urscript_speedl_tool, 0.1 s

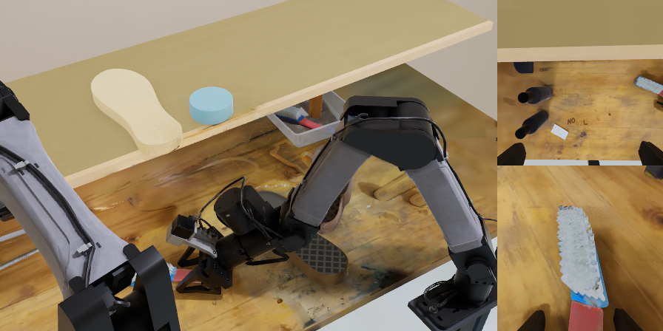R -119 840 696, -82 57 -1, -1 0 100, 57. L -325 543 545, -24 90 37, 86 1 52, 92. Camera 854, 0 64 77, 100 0 0

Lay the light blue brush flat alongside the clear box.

speedl(in_tool([0.000, 0.000, 0.000, 0.00, 0.00, 0.00]), a=5) # right
rq_move(118) # right
speedl(in_tool([0.000, 0.000, 0.000, 0.00, 0.00, 0.00]), a=5) # left
rq_move(0) # left
